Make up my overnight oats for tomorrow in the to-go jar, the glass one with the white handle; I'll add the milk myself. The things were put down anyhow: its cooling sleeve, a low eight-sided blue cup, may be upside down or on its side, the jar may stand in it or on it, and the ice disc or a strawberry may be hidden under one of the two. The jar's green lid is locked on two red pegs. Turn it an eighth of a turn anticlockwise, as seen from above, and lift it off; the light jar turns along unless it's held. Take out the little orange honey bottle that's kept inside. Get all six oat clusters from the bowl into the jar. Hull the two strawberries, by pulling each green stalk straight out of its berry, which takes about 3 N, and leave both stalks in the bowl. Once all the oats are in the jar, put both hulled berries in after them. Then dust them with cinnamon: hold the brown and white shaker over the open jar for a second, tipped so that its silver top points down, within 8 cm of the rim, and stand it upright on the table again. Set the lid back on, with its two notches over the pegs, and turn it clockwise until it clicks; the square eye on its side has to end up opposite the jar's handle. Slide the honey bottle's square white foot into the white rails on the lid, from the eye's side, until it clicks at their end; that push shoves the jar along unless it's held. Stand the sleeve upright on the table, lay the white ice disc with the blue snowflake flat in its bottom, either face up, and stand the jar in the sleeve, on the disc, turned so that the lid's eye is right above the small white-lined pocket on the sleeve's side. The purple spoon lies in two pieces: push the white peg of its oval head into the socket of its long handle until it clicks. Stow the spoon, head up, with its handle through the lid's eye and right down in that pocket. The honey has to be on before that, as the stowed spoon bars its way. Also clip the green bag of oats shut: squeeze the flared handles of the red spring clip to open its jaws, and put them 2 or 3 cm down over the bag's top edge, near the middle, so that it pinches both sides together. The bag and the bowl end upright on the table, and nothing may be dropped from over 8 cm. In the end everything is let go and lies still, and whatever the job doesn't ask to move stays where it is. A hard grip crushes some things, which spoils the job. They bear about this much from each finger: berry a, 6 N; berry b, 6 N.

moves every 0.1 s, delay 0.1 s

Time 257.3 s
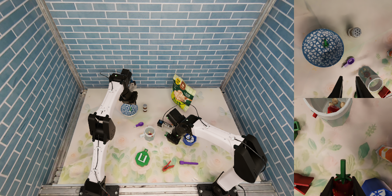C550 R533704350475595516550498587028 L481687391534593510592468479023

R452471538507497533500 L537488459497501462500
R444473550510496539500 L526494487500501476500
R440472556514494541500 L517488509505500486500
R438468559517492542500 L510490507504501491500
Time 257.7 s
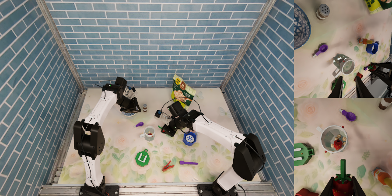C550 R521697360451585520548508587028 L490683376561579506579441484023

R440481559519490542500 L507494502502501493500
R442496558521488542500 L505495499501501495500
R459497541518490532500 L504496499500501495500
R477492521513492521500 L504497498500501496500
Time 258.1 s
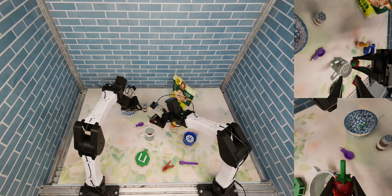C550 R505700376424561525540513591028 L491682377563577508577439482023

R489477508511495514500 L504497498500501496500
R493470506510496511500 L503497498500501496500
R497477504507498508500 L504497498500501496500
R499482502505498506500 L504497498500502496500
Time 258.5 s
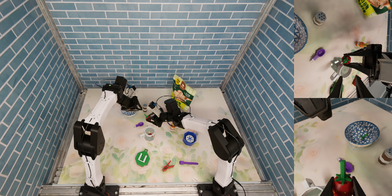C550 R500700379418551525535511593028 L491682377563577508577439483023

R500484502505499506500 L503497498500501496500
R500484502504499505500 L504497498500501496500
R500485502504499505500 L503497498500501496500
R501486501504499505500 L503497498500502496500
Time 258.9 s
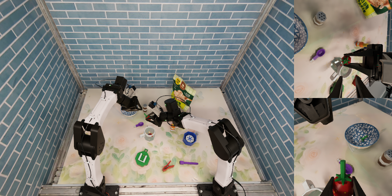C550 R500699380417550525535511593028 L491682377563577508577439483023

R501486501504499505500 L504497498500502496500
R501486501504498505500 L504497498500501496500
R501486501504498504500 L504497498500501496500
R501487501504498504500 L503497498500501496500
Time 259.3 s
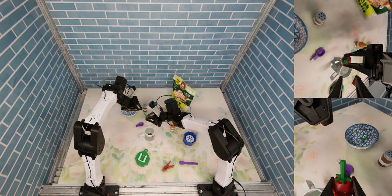C550 R500699380417550525534511593028 L491682377563577508577439483023

R501487501504499504500 L503497498500502496500
R501487501504499504500 L504497498500502496500
R501487501504499504500 L504497498500502496500
R502487501504499504500 L503497498500501496500
R501487501504499504500 L503497498500501496500
R502488501504499504500 L504497498500502496500
R502489501503499503500 L503497498500502496500
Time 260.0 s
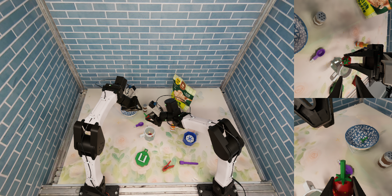C550 R499698380416549525534511593028 L491682377563577508577439483023

R502489500503499503500 L503497498500501496500
R503490500503499503500 L503497498500501496500
R503490501503499503500 L504497498500502496500
R503490500503499503500 L503497498500502496500
R501495500501500501500 L499506497499502494500
R500500500500500500500 L495514496497502492500
L495514495497502493500
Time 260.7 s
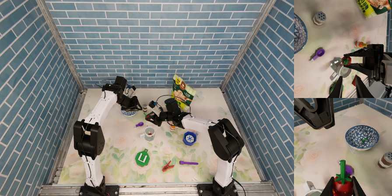C550 R499698380416548525534511594028 L490683377564576508576438484023

L498506497500503494500
L504498499502504494500
L505496498502504495500
L513504499502504495500
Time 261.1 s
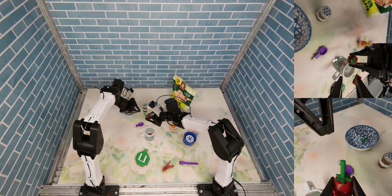C550 R499698380416548525534511594028 L488686377566575506575436486023

L519510500502503496500
L522514501502503496500
L519512500501502496500
L516511501500502496500
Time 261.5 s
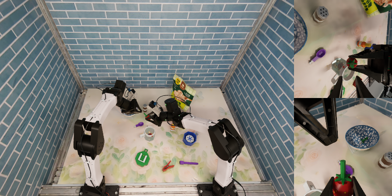C550 R499698380416548525534511594028 L491688377566575507574435484023

L513511502500501497500
L513512500499501497500
L514513498499501498500
L513513498498501498500
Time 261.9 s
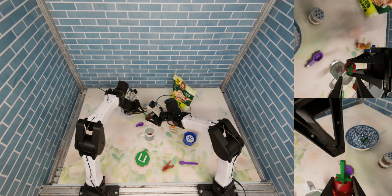C550 R499698380416548525534511594028 L494690378567574508574435483023

L512513500
L511514500
L509513499
L507511498
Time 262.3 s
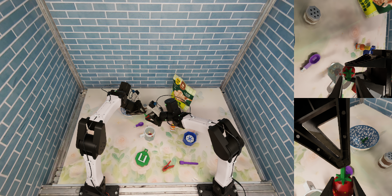C550 R499698380416548525534511594028 L497692378568573507573434484023

L505509499
L504508499
L504508498
L504508498
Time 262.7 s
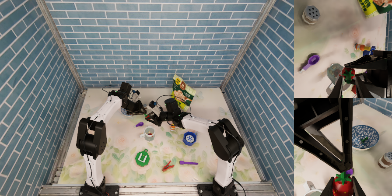C550 R499698380416548525534511594028 L498692378568573507573434484023

L504508498
L504508498
L504508497
L504508497
L503507497
L502505498
L502505498
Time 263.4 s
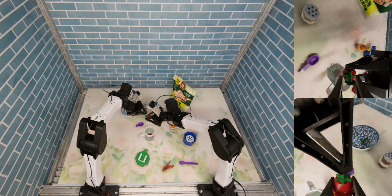C550 R499698380416548525534511594028 L498693378568573507573434484023

L502504498
L502503499
L502503499
L502502499
L502502498
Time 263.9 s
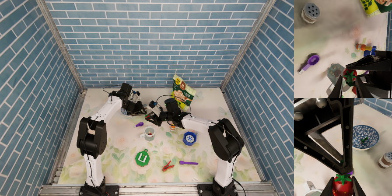C550 R499698380416548525534511594028 L498694378568573507573434484023

L502501499
L502501499
L502501498
L502501498
L502501499
L502501499
L502501498
L502501499
L502501499500501499495
L502501499500501499495
L502501498500501499495
L502501498500501499495
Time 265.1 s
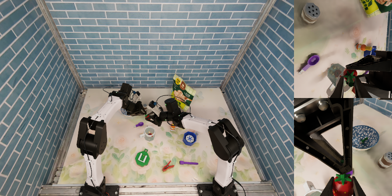C550 R499698380416548525534511594028 L498694378568573507573434484018

L502501498500501499495
L502501498500501499495
L502501498500501499495
L502501498500501499495
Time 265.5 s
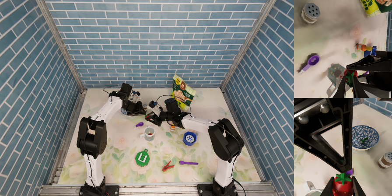C550 R499698380416548525534511594028 L498694378568573507573434484012

L502500498500501499495
L501500498499501499495
L500501499499501500495
L499501499499501500495
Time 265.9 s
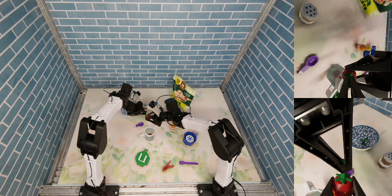C550 R499698380416548525534511594028 L499694378568573507573433483006

L499501499499501500495
L499501499499501500495
L494489500498501500508
L488477501
L485466504
R501502499 L482459508501501499500
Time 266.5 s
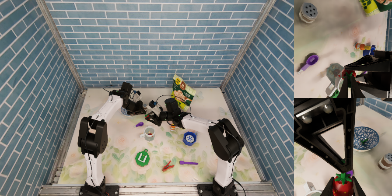C550 R499697380415547525533510594028 L498692378568573505573434484006

R502506499498501498500 L484468507
R502505499 L489483501
R502505499 L493501495497502499500
R501504499 L494505496497502499500
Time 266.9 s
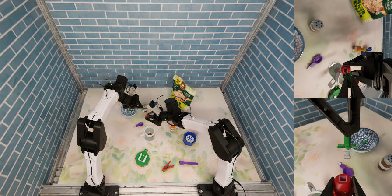C550 R499697380415547525533510594028 L493684382567573508573434483006

R501504499 L493504499
R502504499 L495501499
R502504499 L497500498
R501504499 L499499497499502498500
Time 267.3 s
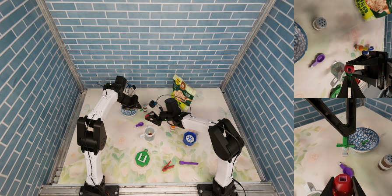C550 R499697380415547525533510594028 L491685382567574507574435483006

R501504499 L500499497499502498500
R501504499 L500499497499501498500
R501504499 L500499497499501498500
R501504499 L500498497499501497500
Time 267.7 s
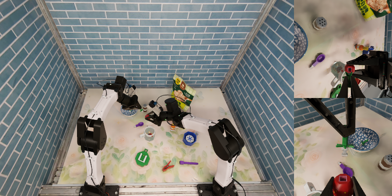C550 R499697380415547525533510594028 L491685382567574507574435483006

R501504499 L500498497499501497500
R501503499 L500498497
R501502500 L499498498
R501502499 L499499498
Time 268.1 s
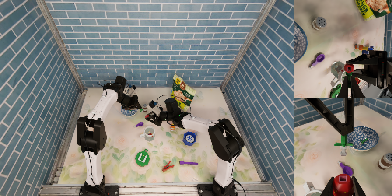C550 R499698380416548525534510594028 L492685382567574507573434483006

L499499498
L500499498
L500499498
L500499498
L500499498
L500499498
L500499498
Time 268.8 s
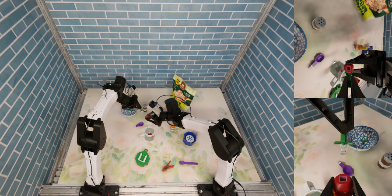C550 R499698380416548525534511594028 L491685382568573506573434483006

L500499498
L500499498
L499499498
L499500498
